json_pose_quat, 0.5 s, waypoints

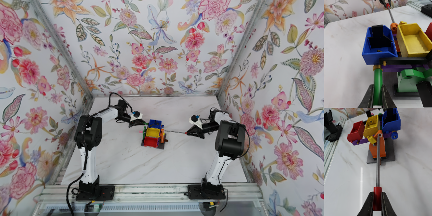R 311 -236 125, 0 87 -49, 96 -15 -25, 13. L 402 65 102, -9 -90 -43, -98 17 -14, 13. Camera -120 -61 901, 64 0 -77, -1 -100 0
{"right": {"position": [0.311, -0.236, 0.125], "rotation": [0.404, -0.695, -0.514, -0.301], "gripper": 0.013}, "left": {"position": [0.402, 0.065, 0.102], "rotation": [0.365, 0.517, -0.671, 0.387], "gripper": 0.013}}

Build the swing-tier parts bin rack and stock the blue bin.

{"right": {"position": [0.312, -0.236, 0.124], "rotation": [0.404, -0.696, -0.511, -0.302], "gripper": 0.000}, "left": {"position": [0.398, 0.065, 0.123], "rotation": [0.369, 0.511, -0.669, 0.394], "gripper": 0.000}}
